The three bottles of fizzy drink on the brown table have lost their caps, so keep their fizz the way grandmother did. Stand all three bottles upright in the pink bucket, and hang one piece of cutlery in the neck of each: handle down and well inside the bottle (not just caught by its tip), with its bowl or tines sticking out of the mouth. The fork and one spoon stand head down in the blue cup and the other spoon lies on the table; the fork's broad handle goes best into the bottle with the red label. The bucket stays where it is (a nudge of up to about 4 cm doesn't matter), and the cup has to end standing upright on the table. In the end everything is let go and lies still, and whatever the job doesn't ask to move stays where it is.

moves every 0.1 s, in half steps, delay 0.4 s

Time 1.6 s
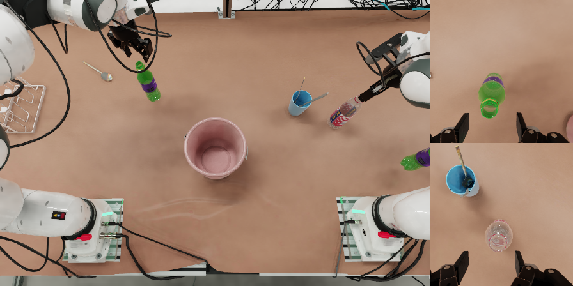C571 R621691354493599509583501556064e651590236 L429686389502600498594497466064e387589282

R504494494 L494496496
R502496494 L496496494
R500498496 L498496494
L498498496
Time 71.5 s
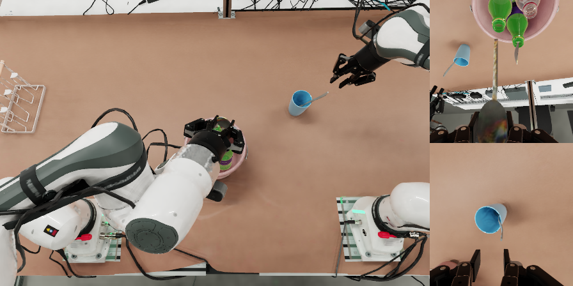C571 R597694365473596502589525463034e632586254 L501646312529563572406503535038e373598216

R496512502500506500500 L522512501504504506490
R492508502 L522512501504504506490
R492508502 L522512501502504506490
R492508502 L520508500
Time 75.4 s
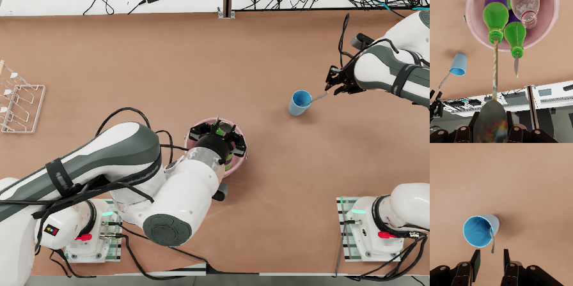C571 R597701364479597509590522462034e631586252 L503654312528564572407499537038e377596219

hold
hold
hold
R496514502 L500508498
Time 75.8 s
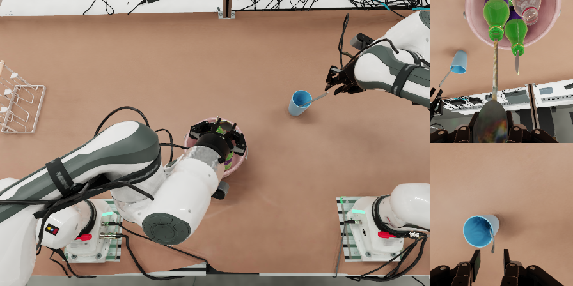C571 R597701364479597509590522462034e631586252 L504653313528563572407500537038e377596219

R494530504500500496500 L500516498
R492540506 L500522498
R490548508 L500528500
R488552510 L500532502
R488554510 L500534502
R490544508 L502554500
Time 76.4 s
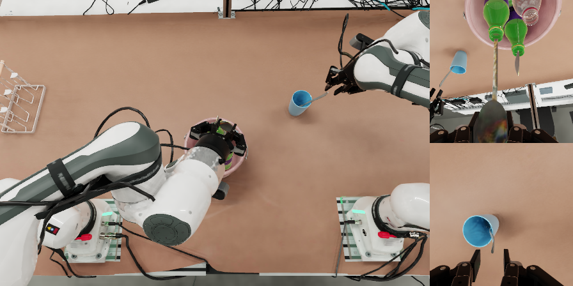C571 R597702364480598508590522463034e631586253 L504655313528563573407499537038e378596218

R492532506 L502572500
R494522504 L504588498
R496516504 L504592498
R496514504 L506572498
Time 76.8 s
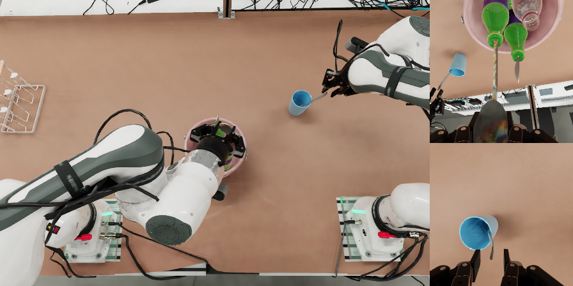C571 R595707365480598508591521464034e631586256 L503660313528562573407499537038e379597218

R496514504 L506560498
R496514502 L508548498
R498512502 L510544496
R500508502 L510540494
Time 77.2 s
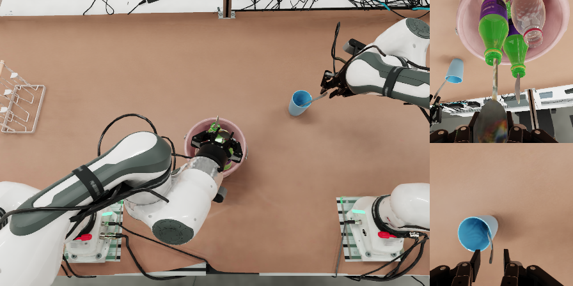C571 R595708365480598508591521464034e631586258 L503672313528562574407499536038e383598216

L512534494
L512528494
R502498502 L512524494
R502496502 L512524492494502498490
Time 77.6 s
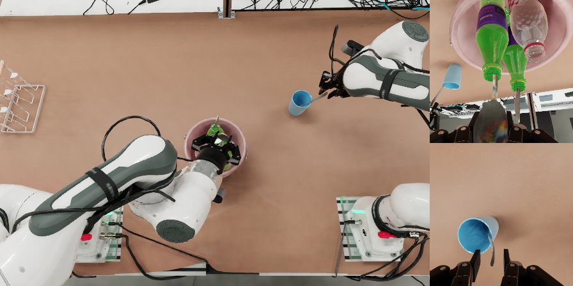C571 R594710365481598509590521462034e631586259 L502679314527561574407498536038e387599215

R502496502 L512522492494502498490
R502496502 L512522492494502498490
R502496502 L512516492
R502496500 L512510492
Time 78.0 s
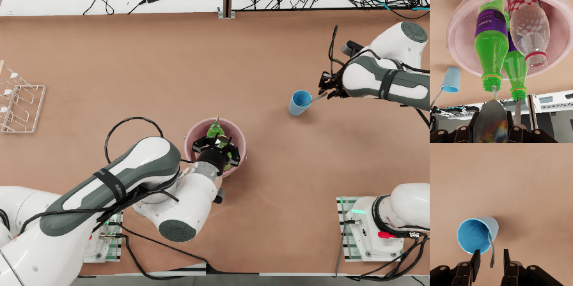C571 R594710365481598509590521462034e631586259 L502683314527561574407498536038e389599215

L512504492
L514502490
L512502492
L510502492
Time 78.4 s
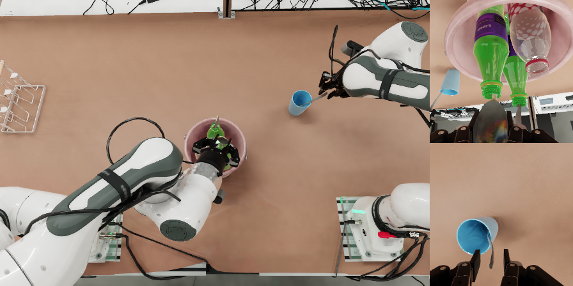C571 R595710365481598509590521462034e631586260 L502685314527562574407498536038e391599215

L508500494
L508498496
L506498498
L502496500
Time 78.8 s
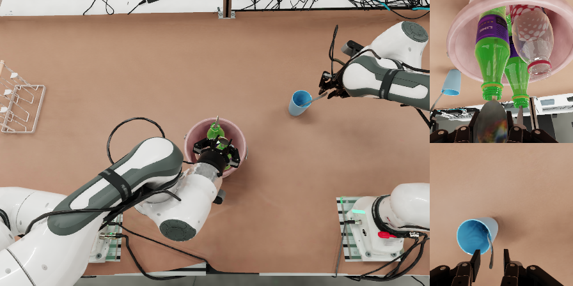C571 R595710365481598509590521462034e631586260 L503685314528562573407499536038e391599215

L498496502
L496496502
L496498500
L496498500
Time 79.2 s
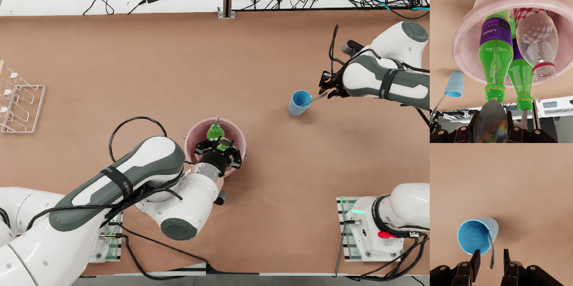C571 R595710366481598509590521462034e631586260 L504686313529563572407500537038e391598217

hold
hold
hold
hold
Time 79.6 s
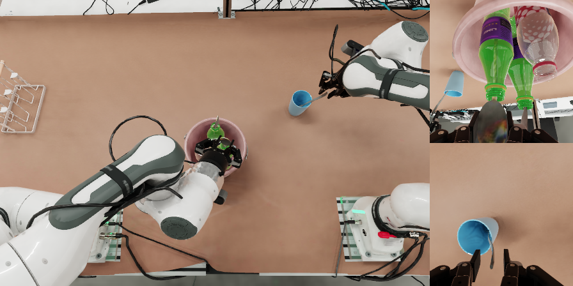C571 R595710366481598509590521462034e631586259 L504685313529563572407500537038e391598217

hold
hold
hold
hold
R500502500500500500466 L498500500502500500516
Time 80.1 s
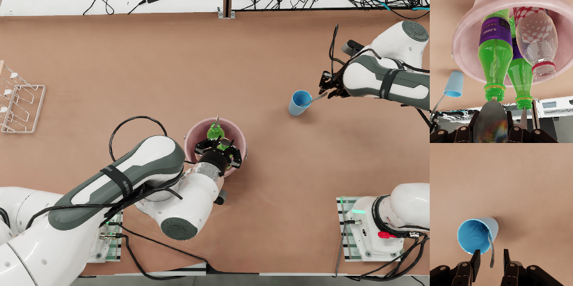C571 R595709365481598509590521462034e631586259 L504685313528563572407500537038e391598217

R500502500500500500466 L500500500502500500516
R500502500500500500467 L500500500502500500516
R500502500500500500483 L500500500502500500512
R500502500500500500495
R500502500500500500495
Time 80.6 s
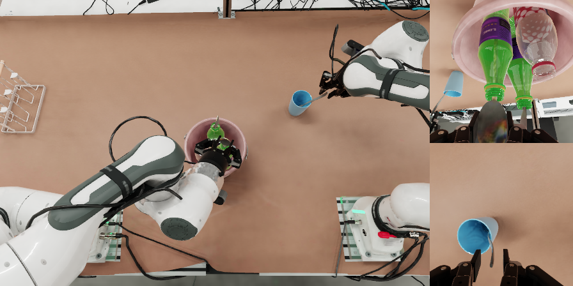C571 R595709365481598509590521462018e631586259 L504685313528563572407500537042e391598217

R500502500500500500495
hold
hold
hold
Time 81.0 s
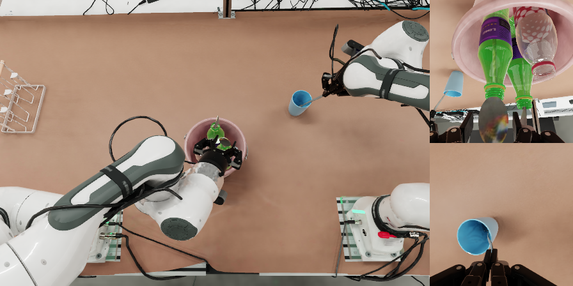C571 R595709365481598509590521462005e631586259 L504685313528563572407500537054e391598217

L498498504
L498498504
L498500504
L488490482
L481482462
L475464447496498498500
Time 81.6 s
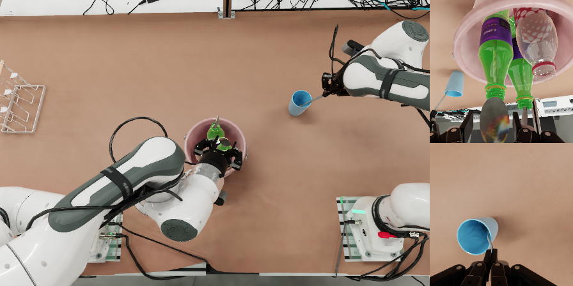C571 R595710365481598509590521462005e631586259 L504685313529563572407499537054e391598216

L471448439492496496500
L473428459478490489500
L476414481466486485500
L482392512450482481500
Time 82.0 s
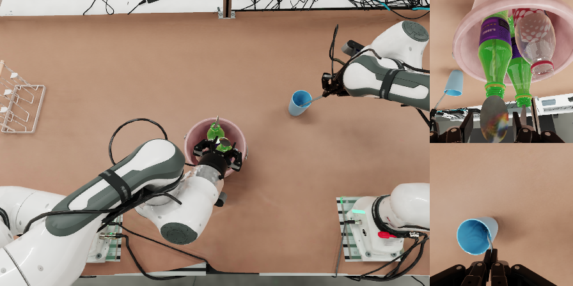C571 R595710365481598509590521462005e631586259 L503683310528562573407499537054e387598216

L491376530441478477500
R500480502 L497374542433476476500
R500458502 L505382544429476476500
R500422500 L513406556427478476500
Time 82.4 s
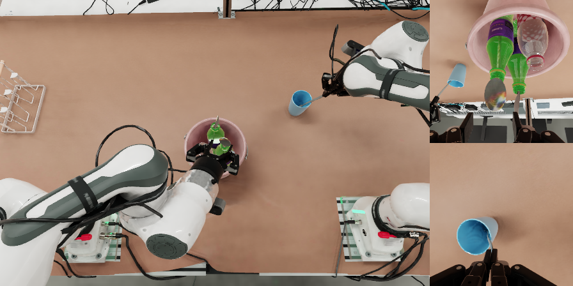C571 R595710365481598509590521462005e631586259 L499668306528566569405512528054e375597218

R500388500 L520426567425478474500
R502366502 L524454589423480474500
R504356500 L528472605423480474500
R496360500504502502495 L529496627425480474500
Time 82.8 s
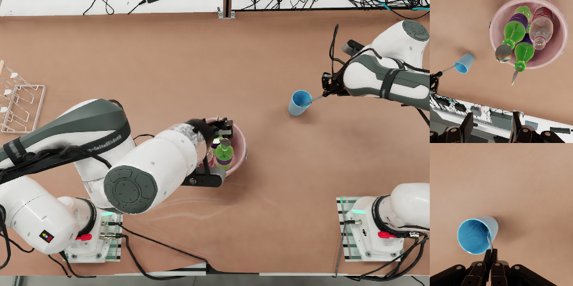C571 R595707365481598508590521462005e631586257 L495642315532579553406535505054e368593226

R488364502 L531512641425480474500
R460376507514500518495 L532526655427480472500
R434384514521500535495 L530532665427480472500
R402388516529498551495 L530536673429480470500
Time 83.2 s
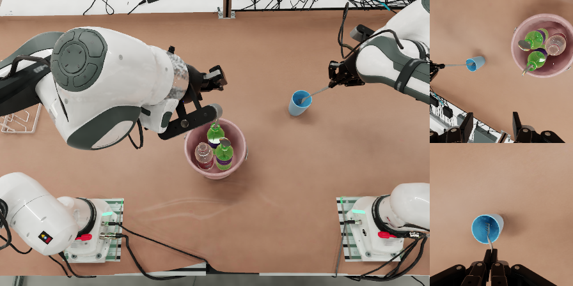C571 R594689366480598509591522464005e631587248 L493630330541586531416548476054e371589238

R386388519537494559495 L528536679431480470500
R379388521541492563495 L526534683431478470500
R380392519543492563495 L526534685433478470500
R384394519543494563495 L528534677437480470500
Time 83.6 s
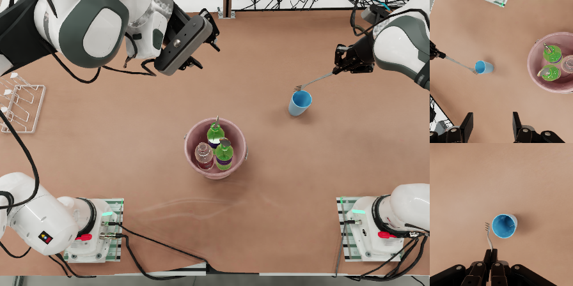C571 R586672368468593517587536466005e632588241 L492629352553584508431549446054e379586256

R386394519541496563495 L528536669441480473500
R396400520537496557495 L535542637449484477500
R404408520533496553495 L537544609456488481500
R419426524527496545495 L548552569470494487500
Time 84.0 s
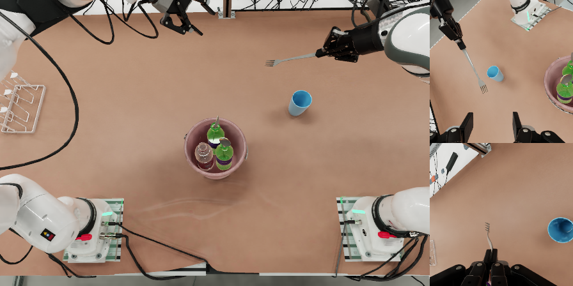C571 R566655372440572533571568481005e638589237 L491628377567574491449538423054e389589276

R429440530521498539495 L555556541480500494500
R445456535515500528495 L548552519486502496500
R457468537512500520495 L538546509490504496500
R471480531506502512495 L528542507492504496500
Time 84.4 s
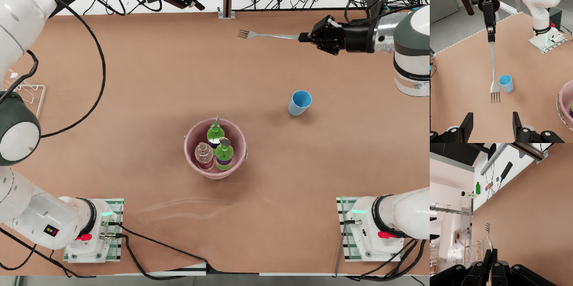C571 R551640372421545542549587499005e643589238 L493629394576564485460526412054e395595292

R481488528502502508495 L524542509492504498500
R489492524500502506495 L524542509492504498500
R492492520500502506495 L524544509492504498500
R492494520 L522542509492504498500
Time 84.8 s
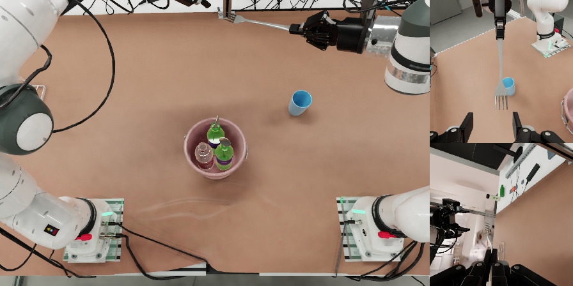C571 R544635374416532544539592506005e644588242 L496631396576563484461524411054e397598297

R492494518 L516532508496504498500
R492496518 L508518506
R494500514 L502504502
R496500508 L496494498
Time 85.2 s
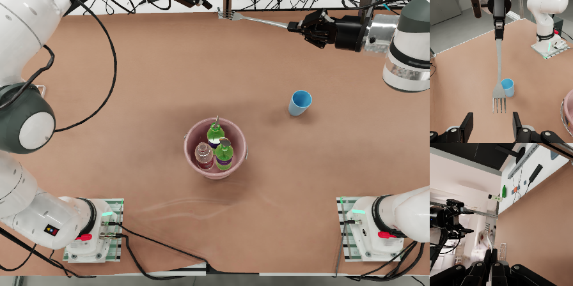C571 R544634374416531544538592507005e644587243 L497634396577562481461522411054e398599298

L494492496
L494496496
R502498496 L492500496
R504498496 L494500496
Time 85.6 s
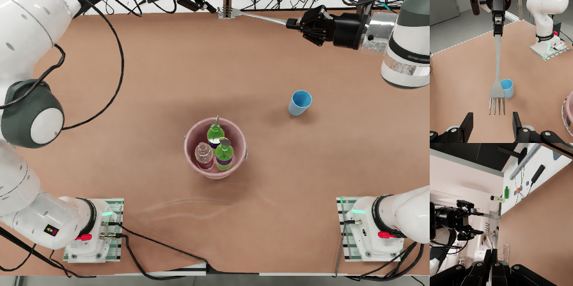C571 R543634377416530544536593506005e644587246 L499637397577561480460521411054e400601301

R504498496 L494500496
R504498496 L496500494
R504498496 L498502494
R504498496 L498502494
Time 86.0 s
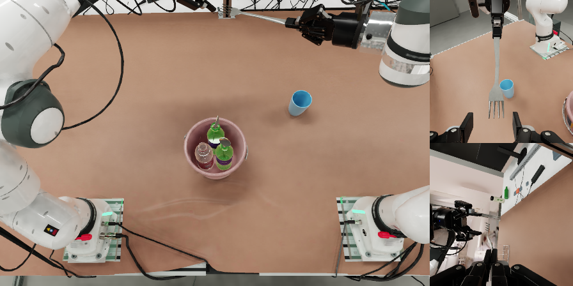C571 R542634377416530545536593506005e644587246 L499636397577561480459522411054e400601301

R504498496 L498504496
R504498496 L498504496
R504498496
R504498496
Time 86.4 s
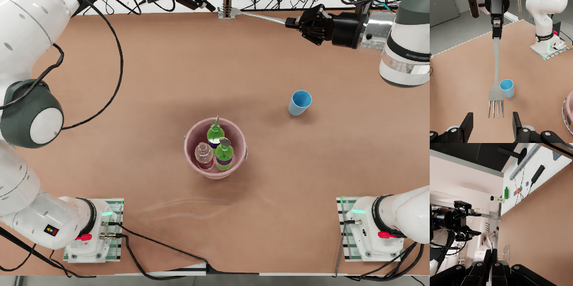C571 R542634377416530545536593506005e644587246 L499636397577561480459522411054e399600300

R502498496
R502500496 L502498504
R502502496 L502500504
R502504496 L502500504
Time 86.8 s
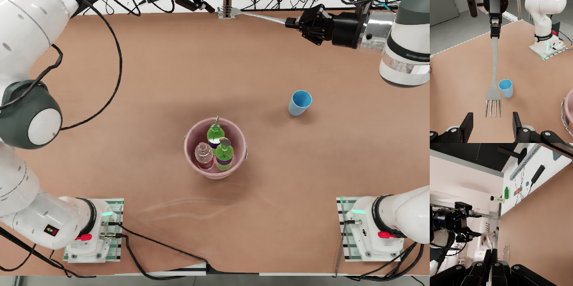C571 R542634377416530545536593506005e644587246 L498636396577561479459521411054e399600300

R502504498 L502500504
R502504498 L502500504
L502500504
hold
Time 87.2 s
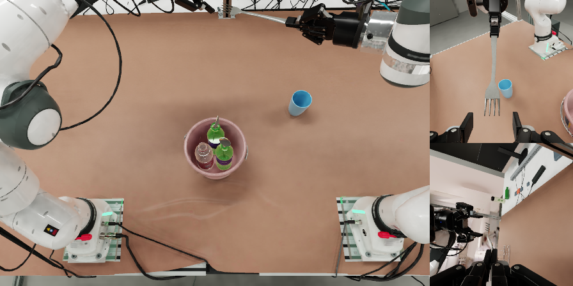C571 R543633377416530545536593506005e644587246 L498636396577561479459521411054e399600300

hold
hold
L514508496500498500494
L528516493500496500494
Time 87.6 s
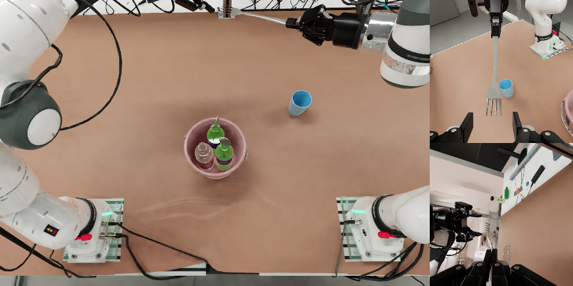C571 R543634376416530545536593506005e644587246 L498636397577561480460522411054e399600300

L536522489500496500493
L536524487
L526516489
L520512490
L516510492
L516510494
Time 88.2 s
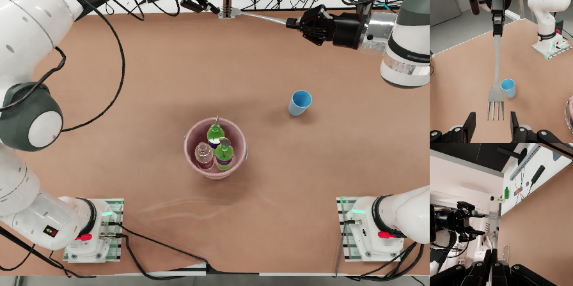C571 R543634376416530545536593506005e644587246 L503639396577561482461523411048e400600299

L514508494
L514510494
L516510496
L516512496
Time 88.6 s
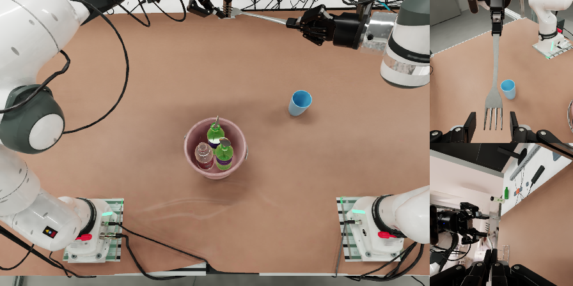C571 R543634377416530545536593506005e644587246 L505641395577561482461523411047e401600299

L516510496
L512508498
L508504500
L506502502
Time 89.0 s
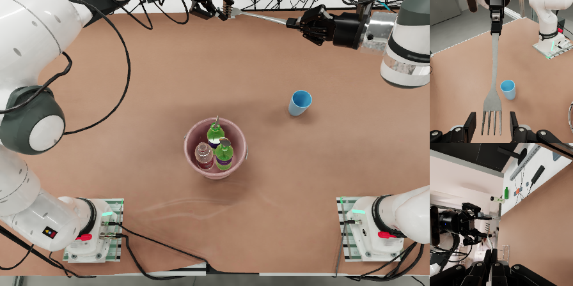C571 R543634377416530545536593506005e644587246 L507642394577562482461523411047e402600298

L506502502
L506502502
L504502502
hold
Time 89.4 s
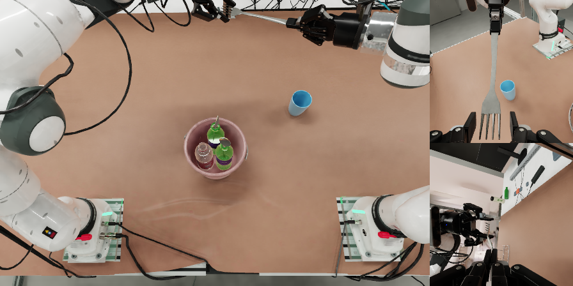C571 R543634377416530545536593506005e644587246 L508643394577562482461523411047e402600298

L500500504
L498498504
L498496504
L500496502
hold
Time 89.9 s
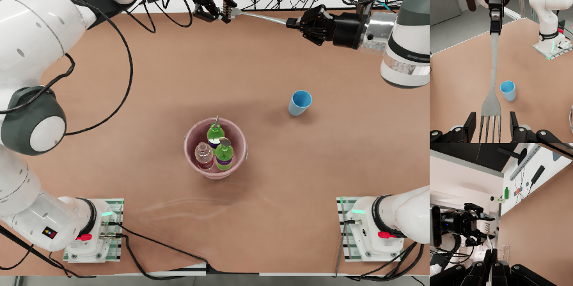C571 R543634377416530545536593506005e644587246 L509643394577561482461522411047e402600299

hold
hold
hold
hold
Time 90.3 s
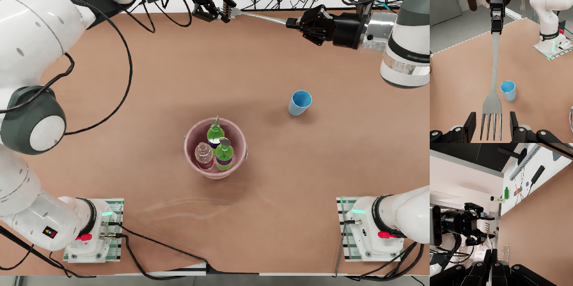C571 R543634377416530545536593506005e644587246 L508643394577561482461522410047e402600299

hold
hold
hold
L498502500500500502460
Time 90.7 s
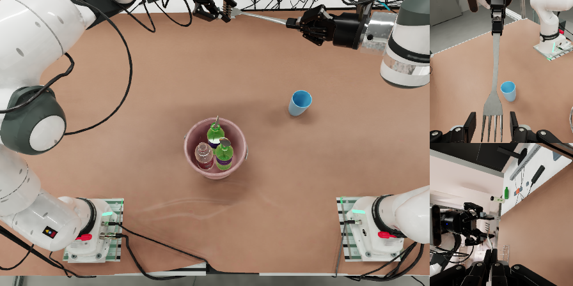C571 R543634376416530545536593506005e644587246 L508643394577561482462522410047e402600299

L498502500500500502460
L498500498500500500460
L498500498500500500470
L498502500502500500475
L498502498502500500475
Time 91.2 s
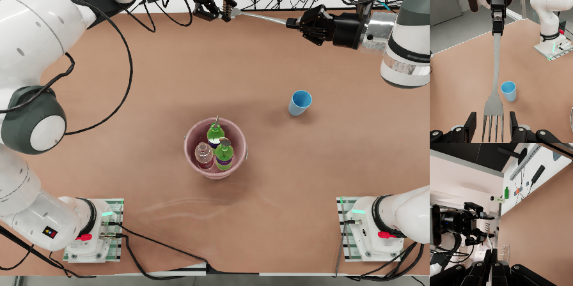C571 R543634376416530545536593506005e644587246 L509643394577561482462522410030e402600299

L498502498502500500475
L498502500
hold
hold
